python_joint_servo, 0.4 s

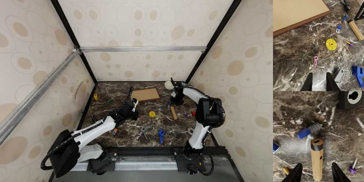R joints 2 113 86 -62 0 0, 372 -293 68, 1 0 -100, 1 -100 0, 50. L joints -42 75 43 -14 3 -21, 263 57 139, 48 -51 -71, -46 -84 30, 25. Camera -55 64 799, 63 -1 -77, -1 -100 0
right.servo_j([0.031, 1.976, 1.497, -1.075, 0.007, 0.004])
right.gripper.move(0.050)
left.servo_j([-0.737, 1.308, 0.756, -0.249, 0.054, -0.372])
left.gripper.move(0.025)

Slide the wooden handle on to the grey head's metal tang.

right.servo_j([0.031, 1.989, 1.493, -1.070, 0.006, 0.004])
left.servo_j([-0.678, 1.179, 0.626, 0.021, 0.141, -0.369])
left.gripper.move(0.024)
